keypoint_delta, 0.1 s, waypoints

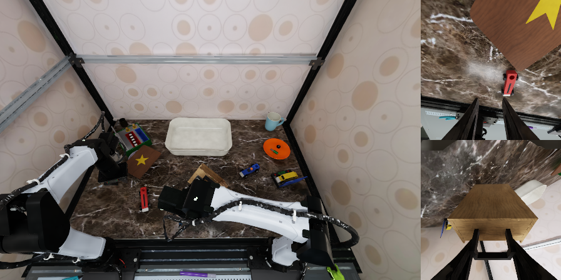R -6 573 255, 13 72 68, -79 -34 51, 60. L -373 676 322, 1 100 0, 96 0 29, 38. Camera 795, 1 77 64, 100 -1 0

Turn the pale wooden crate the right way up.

R504517500521476514529498501 L500500499504500503496500501
